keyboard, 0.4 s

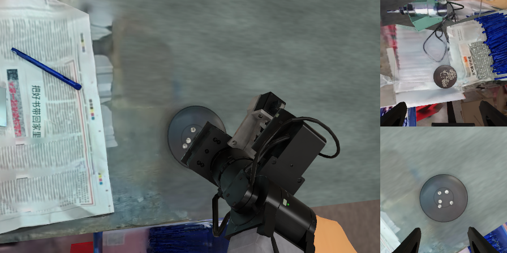R 303 597 61, 20 91 36, 87 0 -49, 64. L -443 406 -7, 5 90 44, 99 0 -11, 92. Camera 715, 39 91 14, 92 -40 0

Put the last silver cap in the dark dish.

esc
